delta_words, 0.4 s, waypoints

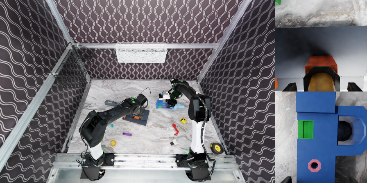R 252 841 524, -29 95 -5, 7 8 99, 64. L -7 791 414, 9 94 34, 96 0 -27, 62. Camera 890, 0 79 62, 100 0 0

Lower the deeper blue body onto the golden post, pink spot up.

R left 7 down 14 near 3 tipaway 0 close 1 L right 0 tipaway 0 open 1
